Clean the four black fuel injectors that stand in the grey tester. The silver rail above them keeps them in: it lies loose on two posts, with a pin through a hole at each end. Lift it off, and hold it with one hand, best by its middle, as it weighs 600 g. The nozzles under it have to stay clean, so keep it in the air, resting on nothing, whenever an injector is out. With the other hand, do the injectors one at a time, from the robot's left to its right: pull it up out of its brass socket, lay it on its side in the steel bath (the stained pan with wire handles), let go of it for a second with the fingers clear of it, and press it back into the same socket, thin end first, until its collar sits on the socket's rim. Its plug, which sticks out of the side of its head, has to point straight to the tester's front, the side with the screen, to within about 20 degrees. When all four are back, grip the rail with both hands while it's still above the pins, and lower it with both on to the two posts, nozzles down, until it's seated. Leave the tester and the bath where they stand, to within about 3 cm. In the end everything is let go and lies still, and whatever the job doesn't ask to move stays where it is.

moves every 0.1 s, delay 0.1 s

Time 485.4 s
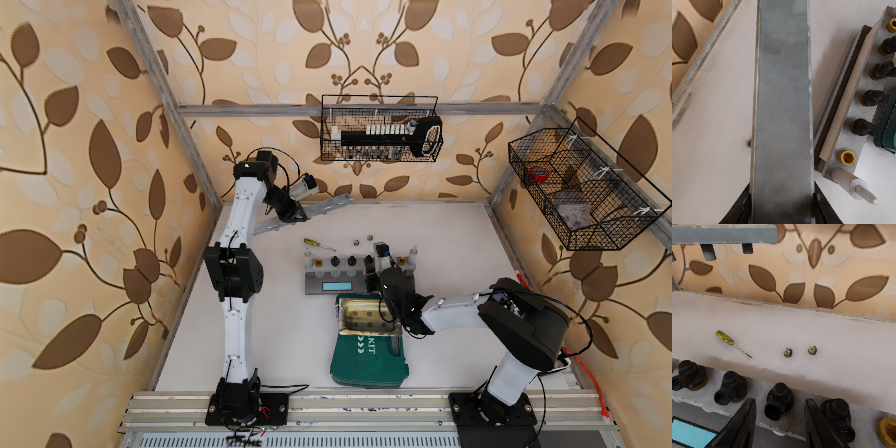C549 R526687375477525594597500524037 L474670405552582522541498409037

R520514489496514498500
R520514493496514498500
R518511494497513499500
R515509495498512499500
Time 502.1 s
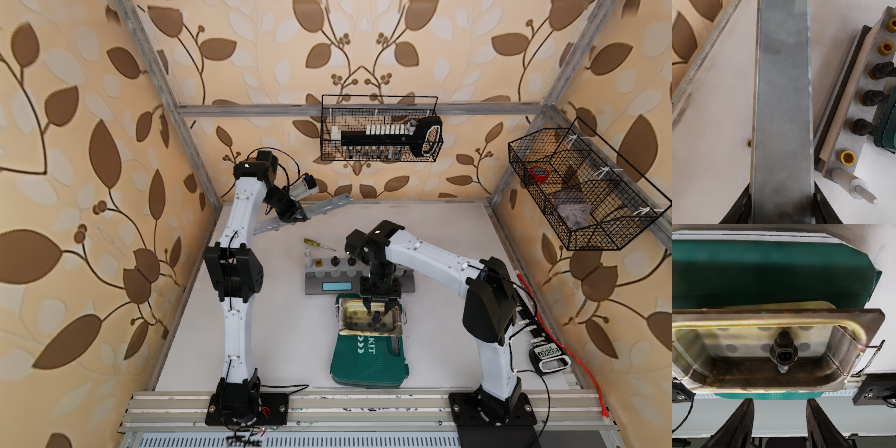C549 R526693335500596472600499495040 L474670405552582522541498409037

R500503501
R500502501
R500502501
R500502501
R500502501
R500502501
R500502501
R500502501
R500502501
R500502501
R500502501
R500502501
R500502501
R500502500
R501506502
R502510503499501500500
R503519504498502500500
R504525503497502499500
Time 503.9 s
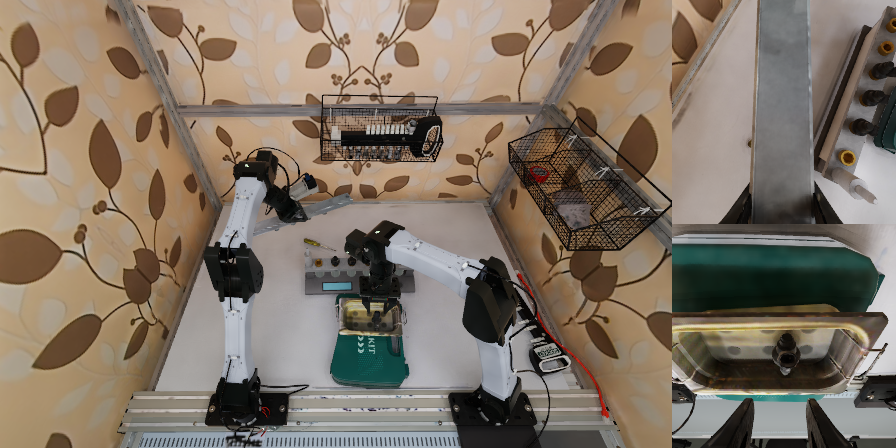C549 R526695336499596473600499495040 L474670405552582522541498409037

R503523503497502499500
R500521501
R499518499
R499517498
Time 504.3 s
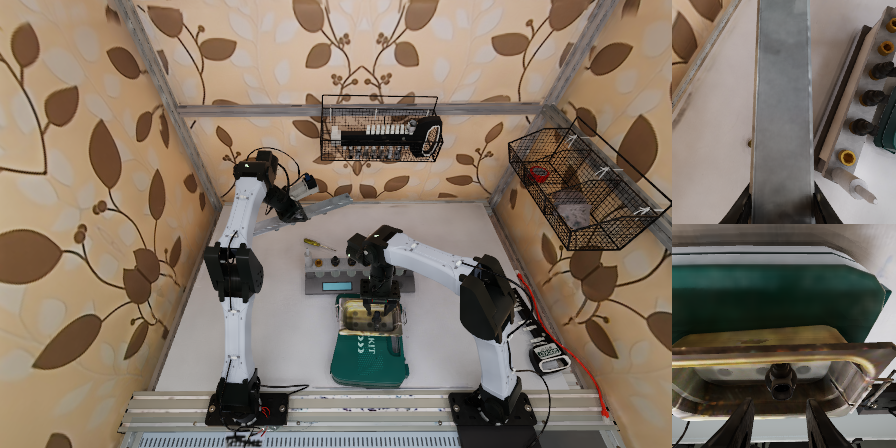C549 R527700337500596472600498493040 L474670405552582522541498409037

R500516498
R500514498
R500514498
R500514498
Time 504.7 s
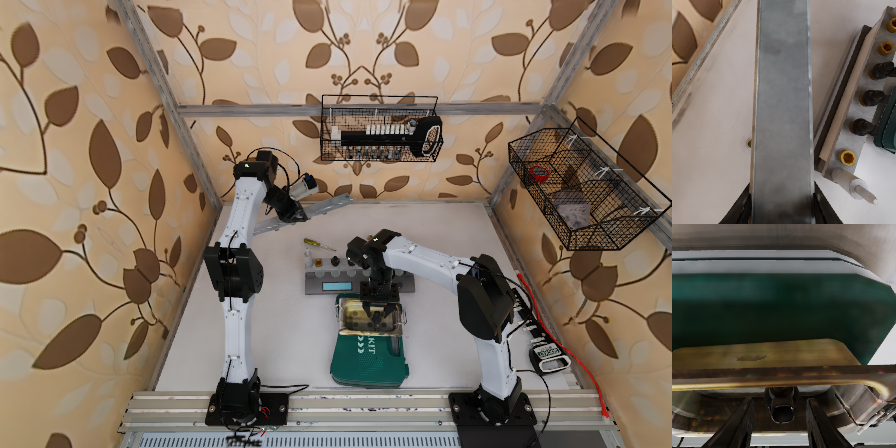C549 R527703337499596472600499493040 L474670405552582522541498409037

R501514498
R501512497
R501509497
R501506497
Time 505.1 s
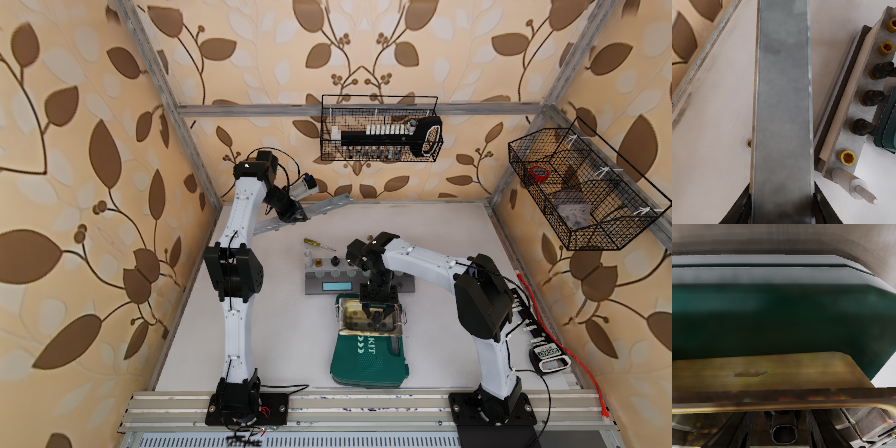C549 R526706338499596472600499493040 L474670405552582522541498409037

R502505496
R502505496
R502505496
R501503498
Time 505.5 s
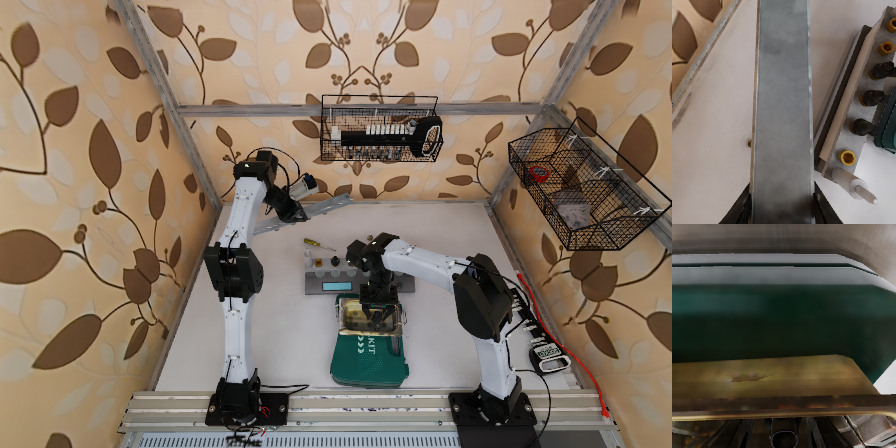C549 R527707337499596471600499493040 L474670405552582522541498409037

hold
hold
hold
R500499500500500500460
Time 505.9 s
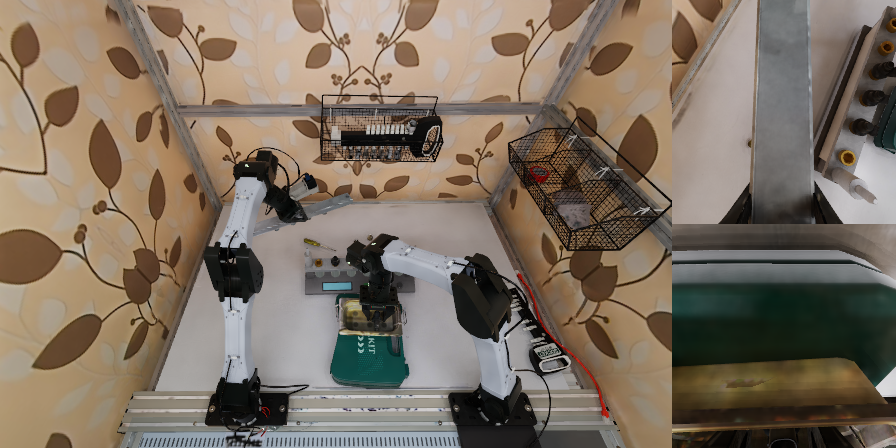C549 R527707337499595470600498493040 L474670405552582522541498409037

R500499500500500500460
R500499500500500500473
R500499500500500500473
R500499500500500500474
R500499500
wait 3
R500494499
R499489498500499501490
R499477498501499500490
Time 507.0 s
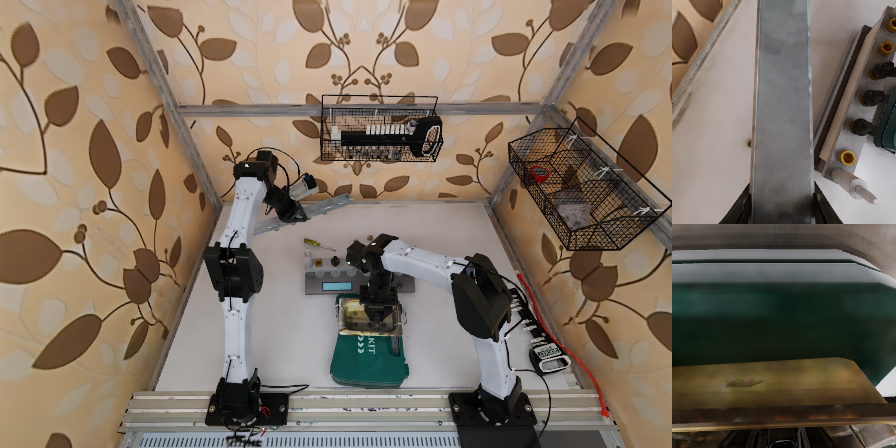C549 R527707336500595470600498493027 L474670405552582522541498409037

R498465499503499501490
R500461505509499501490
R504461509514499500490
R507463515521499499490
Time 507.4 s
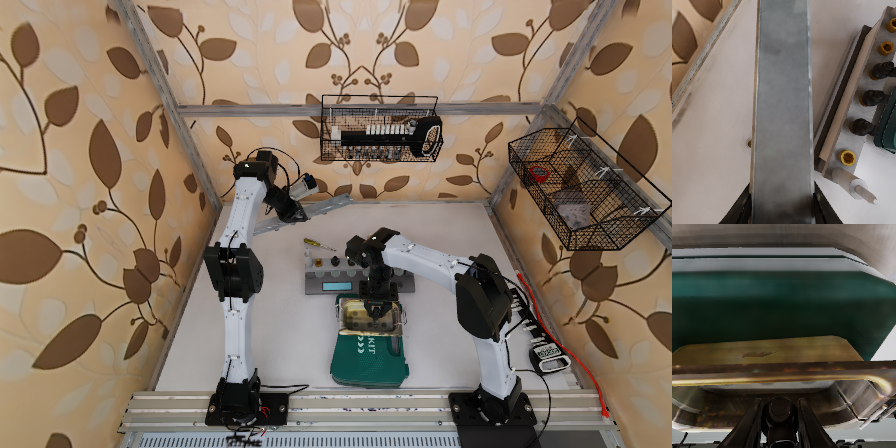C549 R527701338499596472600499493027 L474670405552582522541498409037

R506464521526499499490
R506467526530499499490
R505470530532500500490
R505474531532500500490
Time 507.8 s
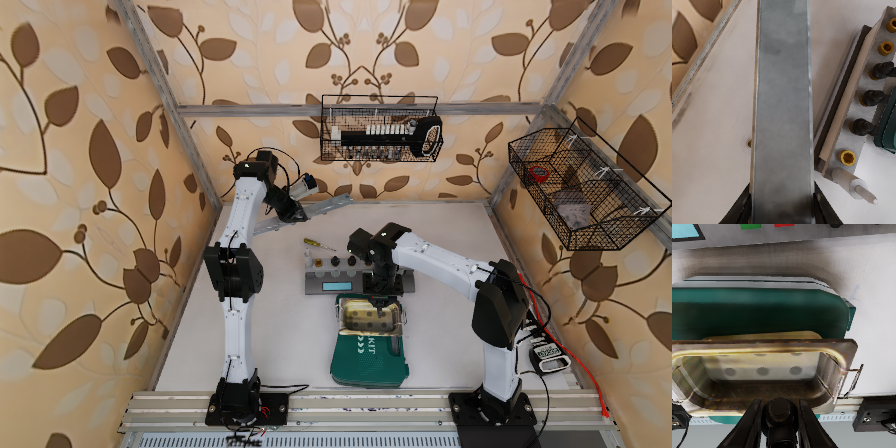C549 R529692343501600494600499495027 L474670405552582522541498409037

R505476532533500500490
R503476534533500500490
R502474535534501500490
R502472537535501501490
